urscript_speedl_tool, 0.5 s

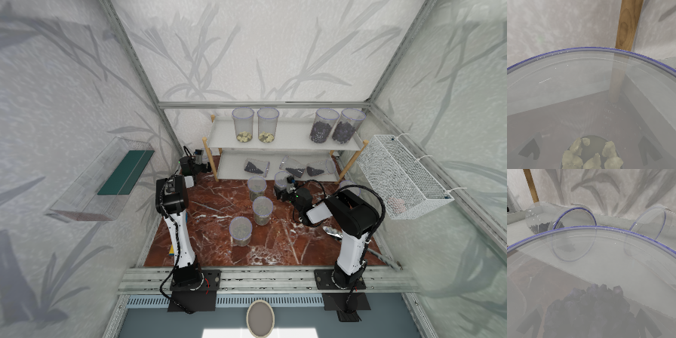R 160 723 487, -42 22 88, 90 0 43, 87. L -306 724 677, 30 29 91, 95 0 -31, 88. Camera 802, 0 77 64, 100 0 0

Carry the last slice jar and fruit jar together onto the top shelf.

speedl(in_tool([0.129, -0.003, -0.073, -0.18, 0.01, 0.06]), a=5) # right
rq_move(129) # right
speedl(in_tool([0.161, -0.024, -0.048, 0.00, 0.00, 0.00]), a=5) # left
rq_move(126) # left
